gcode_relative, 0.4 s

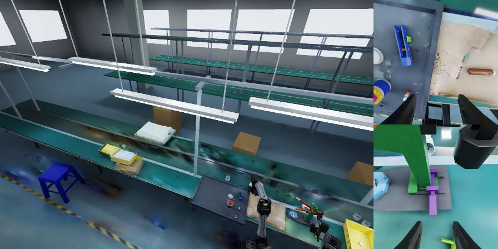R 317 -286 64, 76 -10 -65, -12 -99 1, 45. L 421 289 172, 15 0 -99, 5 -100 0, 61. Camera -861 589 1754, 80 25 -54, 30 -95 0

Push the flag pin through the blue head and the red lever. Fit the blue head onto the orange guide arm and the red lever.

T1 G91 G1 X-38.6 Y-9.8 Z9.4 A-0.2 B0.7 C-5.7 S46.2
T2 G91 G1 X-0.3 Y45.6 Z-35.8 A-0.1 B2.3 C2.6 S61.1
